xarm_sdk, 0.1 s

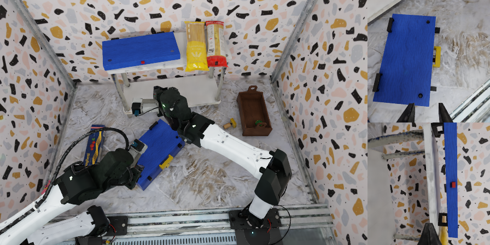R 394 56 359, 90 39 -18, 22 -6 97, 0. L 159 131 227, 51 -39 -77, -60 -80 1, 29. Camera -121 -12 949, 53 -3 -85, -5 -100 0
right.set_servo_cartesian([394.0, 56.2, 358.6, 100.5, -8.2, 112.0])
right.set_gripper_position(0)
left.set_servo_cartesian([159.0, 131.4, 226.7, 179.4, -39.7, -36.2])
left.set_gripper_position(260)

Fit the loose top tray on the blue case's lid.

right.set_servo_cartesian([420.3, 73.3, 391.3, 91.5, -0.8, 108.6])
left.set_servo_cartesian([159.0, 131.3, 227.0, 179.4, -39.8, -36.1])
left.set_gripper_position(266)
